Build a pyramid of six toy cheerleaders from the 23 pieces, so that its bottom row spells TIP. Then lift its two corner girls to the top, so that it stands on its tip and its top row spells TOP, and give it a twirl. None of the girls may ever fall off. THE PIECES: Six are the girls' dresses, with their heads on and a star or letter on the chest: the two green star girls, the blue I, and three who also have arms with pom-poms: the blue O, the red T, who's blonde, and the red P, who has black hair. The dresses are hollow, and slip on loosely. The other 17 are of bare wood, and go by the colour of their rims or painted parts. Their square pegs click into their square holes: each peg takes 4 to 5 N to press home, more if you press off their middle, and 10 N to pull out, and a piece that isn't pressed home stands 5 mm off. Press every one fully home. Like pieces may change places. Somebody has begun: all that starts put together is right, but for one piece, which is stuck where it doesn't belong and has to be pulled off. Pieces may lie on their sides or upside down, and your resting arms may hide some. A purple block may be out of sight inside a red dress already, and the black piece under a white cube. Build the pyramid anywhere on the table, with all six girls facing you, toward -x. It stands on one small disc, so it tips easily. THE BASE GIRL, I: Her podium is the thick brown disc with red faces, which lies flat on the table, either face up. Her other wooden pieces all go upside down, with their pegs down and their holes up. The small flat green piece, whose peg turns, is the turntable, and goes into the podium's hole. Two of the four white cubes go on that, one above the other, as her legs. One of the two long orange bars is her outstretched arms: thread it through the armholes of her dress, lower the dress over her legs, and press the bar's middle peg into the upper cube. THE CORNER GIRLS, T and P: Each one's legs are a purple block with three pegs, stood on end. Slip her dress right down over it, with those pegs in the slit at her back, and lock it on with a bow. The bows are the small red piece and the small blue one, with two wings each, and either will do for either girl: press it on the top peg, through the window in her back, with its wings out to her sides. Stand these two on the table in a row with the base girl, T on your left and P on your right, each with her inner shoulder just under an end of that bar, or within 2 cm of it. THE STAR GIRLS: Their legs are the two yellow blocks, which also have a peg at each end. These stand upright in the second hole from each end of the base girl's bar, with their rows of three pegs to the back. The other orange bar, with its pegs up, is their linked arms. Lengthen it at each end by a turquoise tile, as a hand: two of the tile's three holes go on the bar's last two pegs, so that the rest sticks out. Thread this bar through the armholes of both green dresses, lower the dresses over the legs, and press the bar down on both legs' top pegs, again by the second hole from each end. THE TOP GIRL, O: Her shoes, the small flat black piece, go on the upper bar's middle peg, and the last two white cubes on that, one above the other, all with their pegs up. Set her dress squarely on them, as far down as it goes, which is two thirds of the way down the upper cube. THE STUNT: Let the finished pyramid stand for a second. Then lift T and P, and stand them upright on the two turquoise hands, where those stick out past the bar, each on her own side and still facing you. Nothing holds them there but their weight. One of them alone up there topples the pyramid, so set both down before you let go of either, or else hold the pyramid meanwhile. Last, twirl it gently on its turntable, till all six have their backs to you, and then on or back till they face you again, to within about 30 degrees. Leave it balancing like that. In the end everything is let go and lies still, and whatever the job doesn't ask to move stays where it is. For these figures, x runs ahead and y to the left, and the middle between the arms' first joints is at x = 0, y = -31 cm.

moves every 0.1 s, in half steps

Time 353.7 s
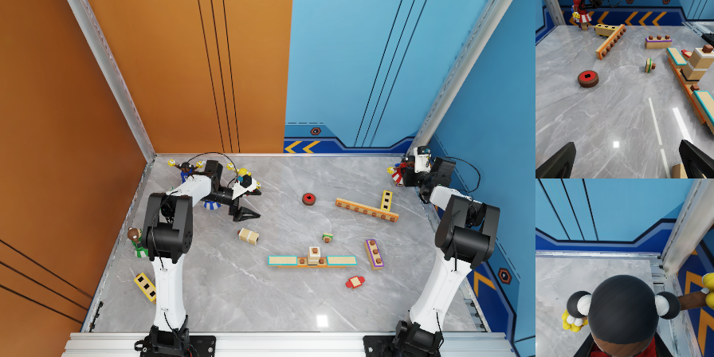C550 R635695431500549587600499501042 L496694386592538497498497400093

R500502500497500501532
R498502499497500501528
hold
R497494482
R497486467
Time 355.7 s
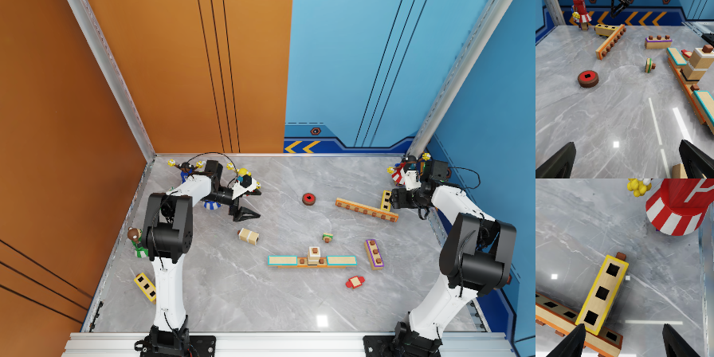C550 R618699395500587549600499501071 L496694386592538497498497400093

R458490414459502498500
R454484412459502498500
R451480405457504496500
R459478415462504497500
R454478412459504498500
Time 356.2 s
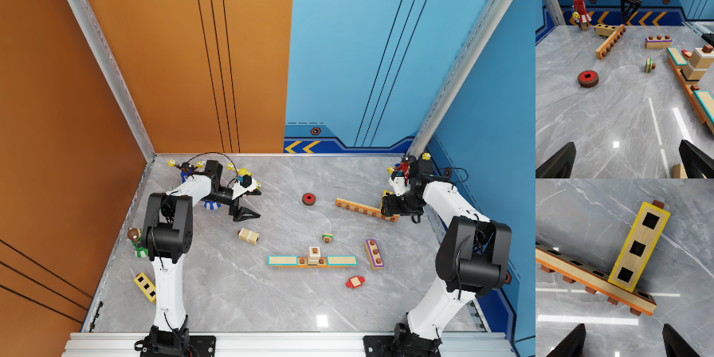C550 R608700384500596529600499503071 L496694386593538497498497400093

R454478404454504497500
R460480413460504496500
R456480405457502496500
R454484397453504496500
R464480411460504496500
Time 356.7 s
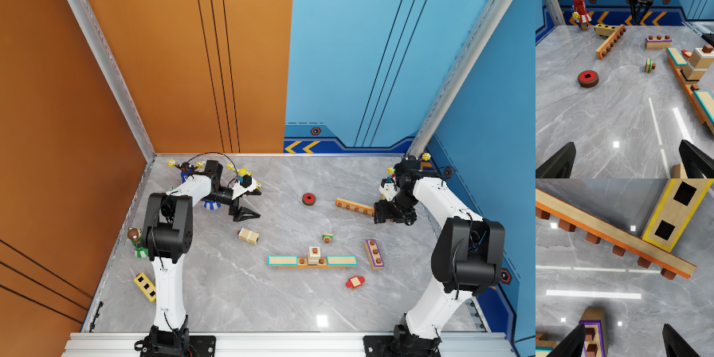C550 R599700373500600510600499504071 L496694386593538497498497400093

R461482409457502496500
R463484410456502495500
R465486414458502495500
R468492420458500495500
R475500425458500495500
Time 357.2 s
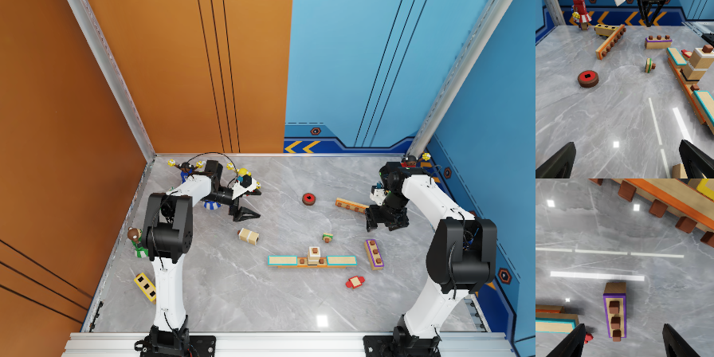C550 R591699364500600495600500505071 L496694386593538497498497400093

R480500430461500494500
R487496439468500494500
R495496449473500494500
R501500458474500496500
R503506462473498494500
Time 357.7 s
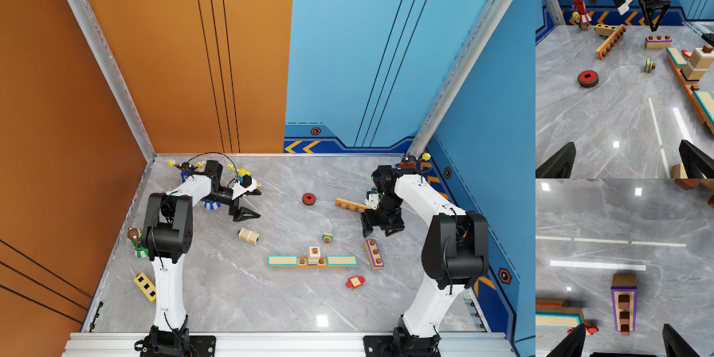C550 R589702361501599486600500505071 L496694386593538497498497400093

R502506463474498496500
R502504463474498496500
R502502463474496496500
R502496463477496495500
R500492462479496496500
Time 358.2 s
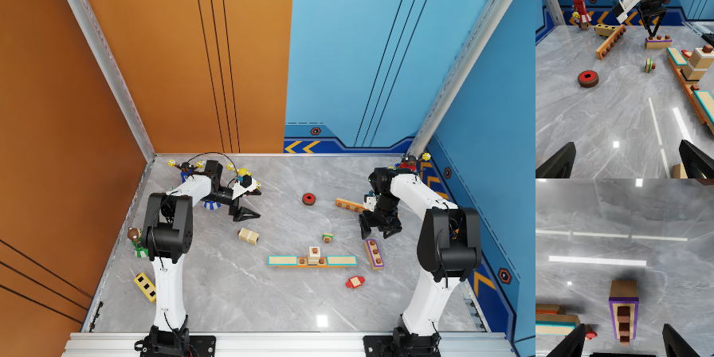C550 R589705361501598481600500505071 L496694386593538497498497400093

R501486461482498495500
R503484462482498495500
R503484462482498495500
R503484462482496495500
R503484462482496495500
R503484462482498495500
R503484462482498495500
R503484462482498495500
R503484462482498495500
R503484462482498495500
R503484462482496495500
R502486463483498496500
R502490468485498498500
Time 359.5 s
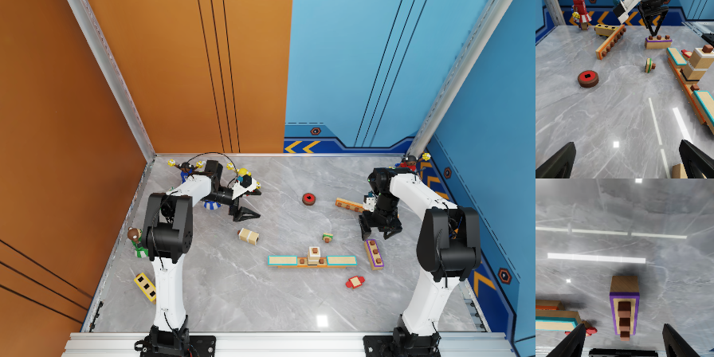C550 R588705360502598479600499506071 L496694386593538497498497400093

R502492471485498498500
R504492472488498497500
R503492473488498497500
R503492473488498497500
R503492473488498497500
R503492473487498499500
R503492473487500499500
R503492473487500499500
R503492473487500499500
R503492473488498497500
R503492473488498497500
R503492473488500497500
R503492473487500499500
R503492473487498499500
R502492475487498499500
R502494475487500499500
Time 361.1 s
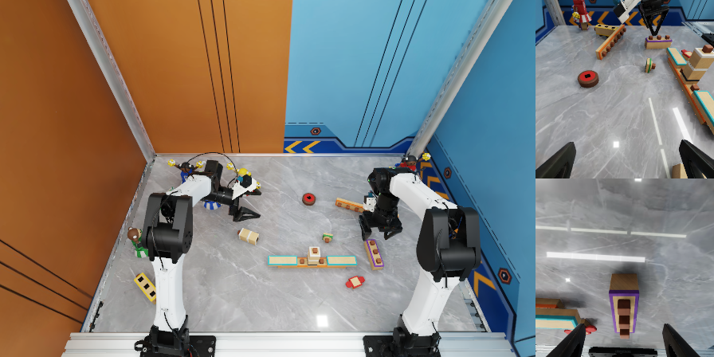C550 R589704360503598478600499506071 L496694386593538497498497400093

R502494475488500497500
R501494472487500499500
R501494472487498499500
R501494472487498499500
R501494472487498499500
R503494473487500499500
R503494473487500499500
R502494475489500498500
R501496479491500499500
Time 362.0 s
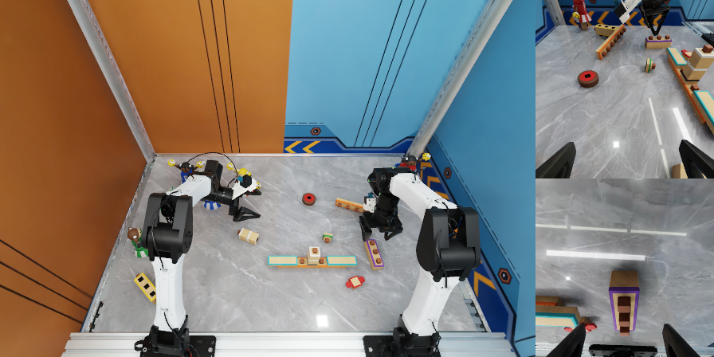C550 R589704359503597477600499506071 L496694386593538497498497400093

R501496479491500499500
R501496479491498499500
R501496479491500499500
R501496479491500499500
R501496479491500499500
R501496479491500499500
R501496479491500499500
R502496482491500499500
R501496487494498498500
R501498491
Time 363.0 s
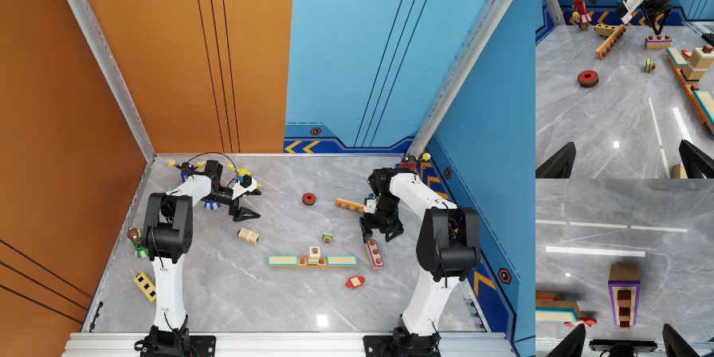C550 R589704357503596474600499506071 L496694386593538497498497400093

R500500496
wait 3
R503508488491500499492
R504518479482500498492
R504530479479500499500
R504538483479498499500
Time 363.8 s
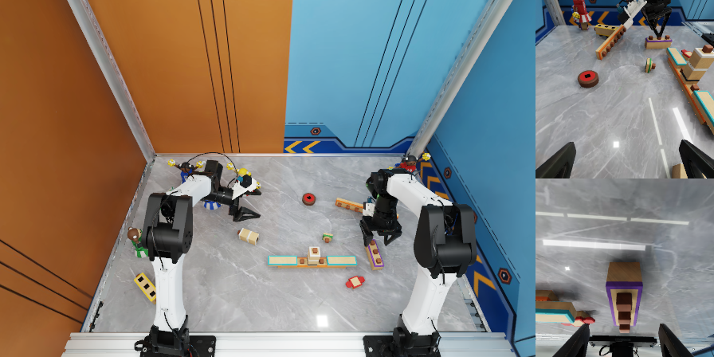C550 R589706355504595468600498506064 L496694386593538497498497400093

R504540490489500498500
R504540493498500499500
R502532497
R502530497
R503526499
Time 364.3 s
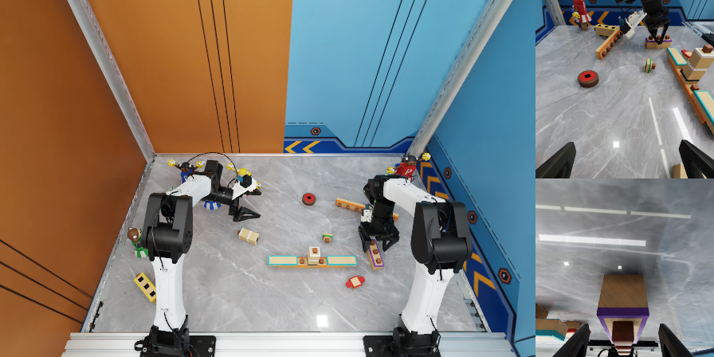C550 R589713352504593463600498507064 L496694386593538497498497400093

R503526495502500501500
R503522495
R503518499
R502516494500500500500
R504514490
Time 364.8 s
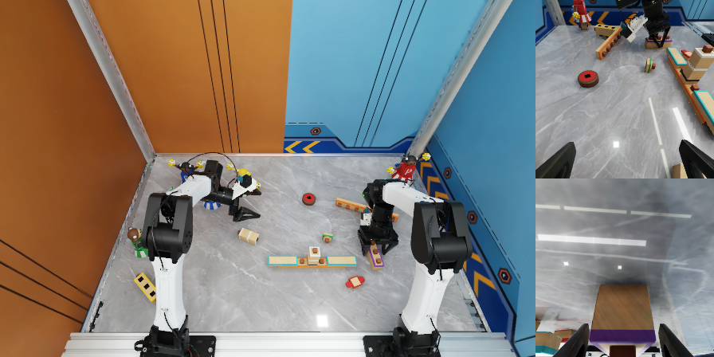C550 R589716351504593463600498507064 L496694386593538497498497400093

R503512488497500501500
R502510489
R502506497
R502506497
R501504498
R503504499
R503504499
R503504499
R501504498
R503504499
R501504498
R501504498
R501504498
R501504498
R502504497
R503504499
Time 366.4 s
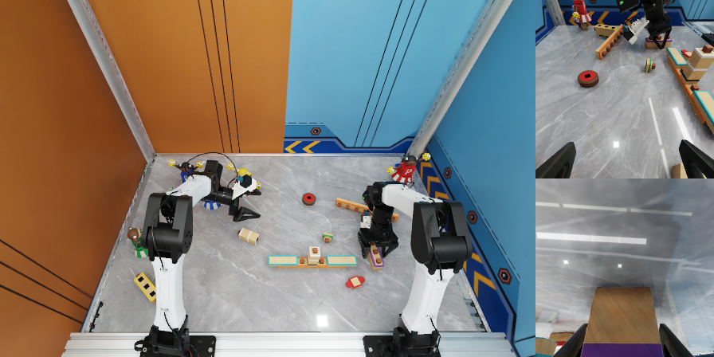C550 R589717349504592462600498507064 L496694386593538497498497400093

hold
hold
hold
hold
R500500500500498500460
R500500500500498500460
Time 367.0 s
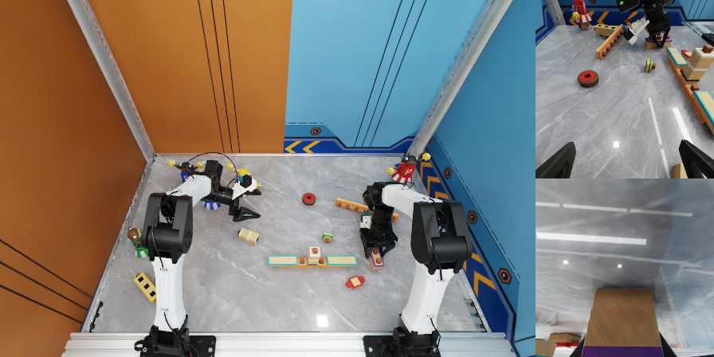C550 R589717349504592462600498507038 L496694386593538497498497400093

R500500500500500500460
R500500500500500500469
R500500500500500500470
R500500500500500500470
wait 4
R500480493497500501490 L493498493492490512500
R499458487493500500490 L487494487485482524500
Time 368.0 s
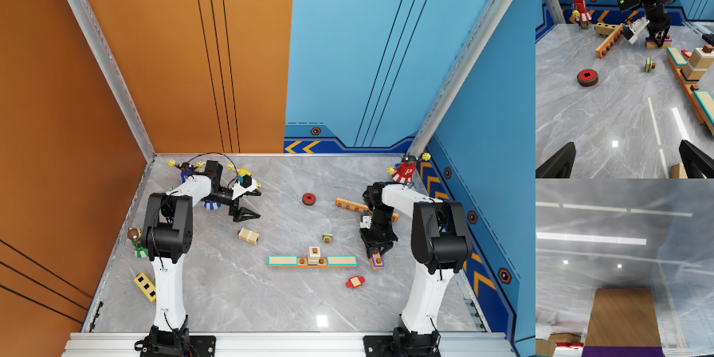C550 R589717349504592461600498507031 L496695385592539497499493400093

R494442491495500504490 L477480476478472534500
R487430499500498507490 L472456473481468540500
R469422511511494516490 L468444468483464541500
R452414519519490526490 L463448462480460542500
R437406524526486533490 L461464456477458540500
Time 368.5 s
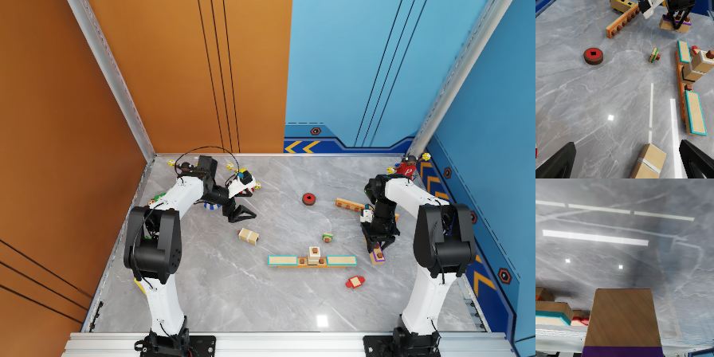C550 R587708351500594465599503510031 L490687379581558509521486403093

R427406525528482537490 L460474455478456538500
R437420517522484533490 L464482463482462531500
R438422520522484533490 L462482464486462529500
R436420523525482532490 L458478461487458527500
R441426522524484529490 L462482464489464524500
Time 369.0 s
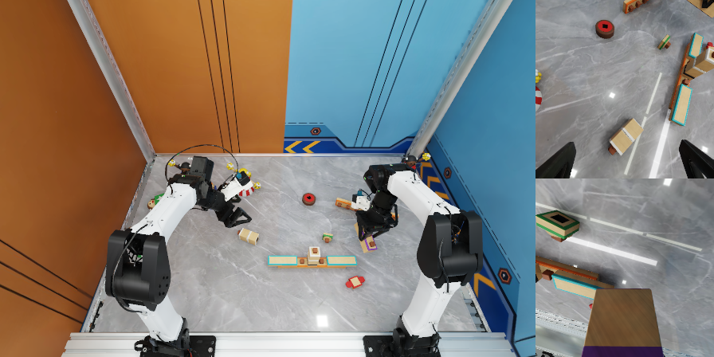C550 R578697356489596476596516521031 L484683373568571518542482411093

R436420526529482533490 L459476464492462523500
R434416529531480534490 L454476464494458525500
R441426526527482532490 L459486467494464520500
R435426532531480534490 L457482463497460519500
R428424535534478536490 L450482463499456521500
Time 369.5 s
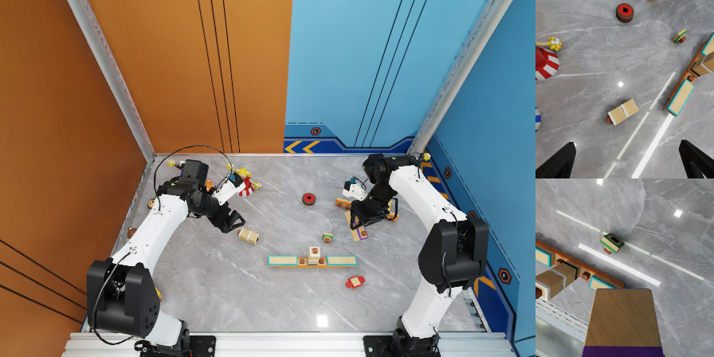C550 R568687361476596488590526534031 L477678366555579528561485422093

R437434531530482531490 L458488469498464518500
R430430539538478534490 L454482468501460517500
R425426547540476537490 L448484467501456517500
R436434540536480533490 L457492470500464514500
R428434549540478535490 L453486470504460512500
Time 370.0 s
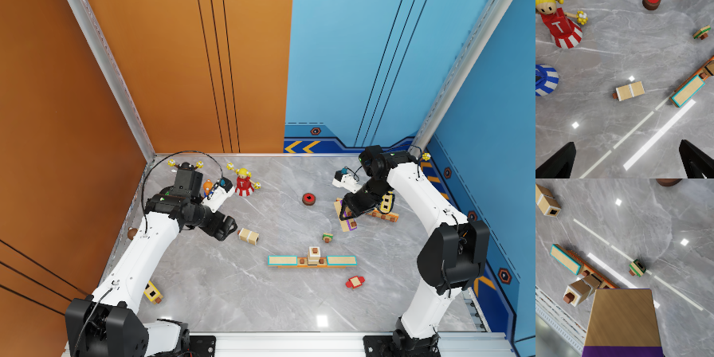C550 R559681366463593497581533548031 L470675359541583538578490438093

R423438550543474537490 L448488467506456513500
R409440558548470540490 L441486458509452513500
R400440564552466545490 L443478456511454512500
R397448565552466545490 L461482473512470508500
R397456565552464545490 L481492488507486504500
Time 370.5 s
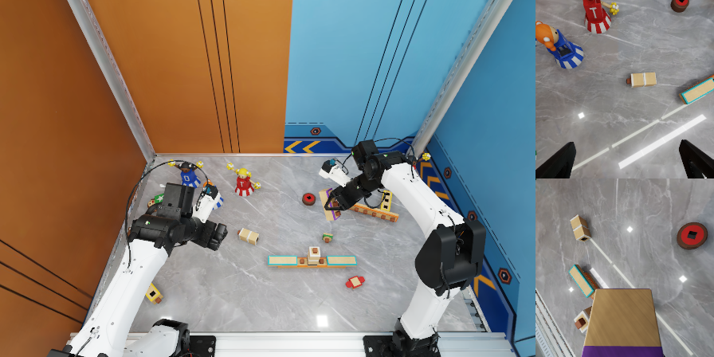C550 R545675374446584509564534569031 L462671351528582550590496456093

R395472561550464544490 L491502499502494504500
R394488558549462543490 L493504503502496504500
R393502555546462543490 L492502505502496504500
R392504554549460543490 L494502506502496504500
R415490543541470536490 L495500504502496504500
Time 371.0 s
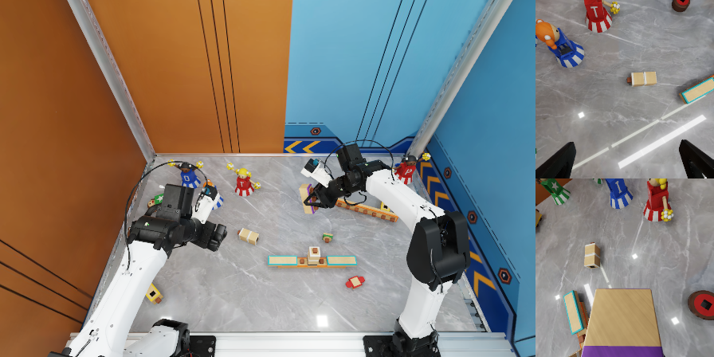C550 R529680381430570513543527586031 L461671350527583549590496457093

R416490539541468536490 L495500504504496505500
R413490537542468539490 L494500506504496505500
R427490529536472533490 L494500506504496505500
R424504523534470531490 L492500505504494505500
R419506522538468534490 L492500505504494505500
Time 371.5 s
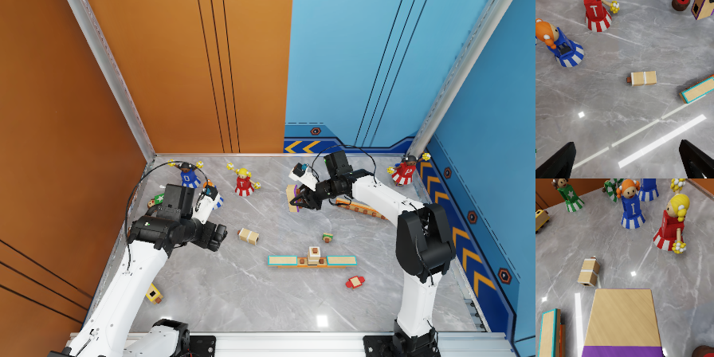C550 R518685386420558513527517595031 L462671350527583549590496456093

R428498520534472531490 L492500505504494505500
R425508514534470531490 L492500505504496505500
R423510513535468534490 L492500505505496503500
R433502512533472530490 L492500505505496503500
R436512507529472528490 L494498506505496503500
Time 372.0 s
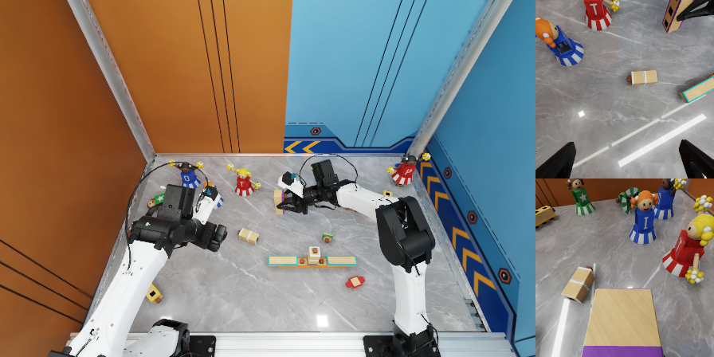C550 R507695388412548508512507599031 L462672350527583549590496457093

R441510503526474526490 L496496507505496503500
R447508502524476525490 L496494507505496503500
R458508499518482521490 L494494506505496503500
R468498501515486517490 L493494507505496503500
R476492501512490515490 L493494507505496503500
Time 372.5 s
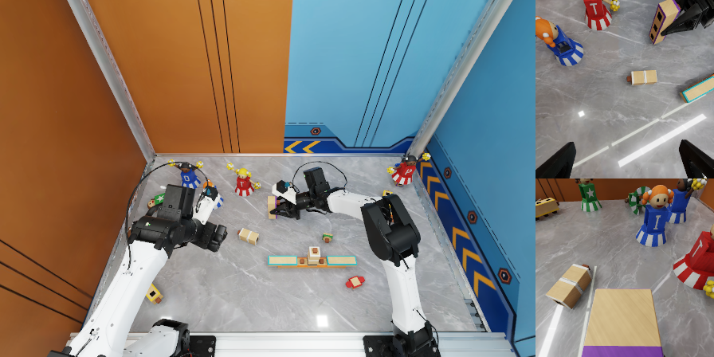C550 R502702388410543504505502600031 L462672350527583549590496457093

R479494499510490514490 L494494506505496503500
R481494497509490513490 L496494507505496503500
R483496494505490510490 L496494507505496503500
R484498492504492509490 L494494506505496503500
R487500491504492509490 L493494507505496503500
